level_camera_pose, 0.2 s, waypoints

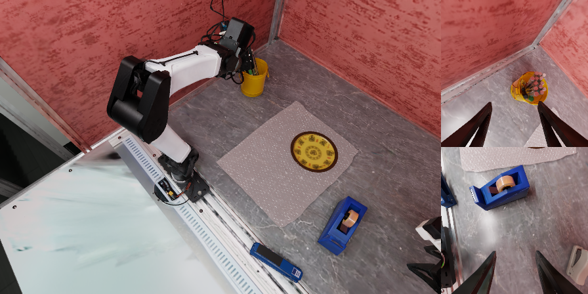R 446 602 40, -25 90 35, 84 2 55, 62. L 42 560 632, 16 67 72, 96 -28 5, 73. Camera 738, -1 87 49, 100 2 0
R611650260475590535584502555062 L510640408516567572596472505073

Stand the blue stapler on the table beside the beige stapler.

R602649257478593531580499560062 L515635408527560575593465494074
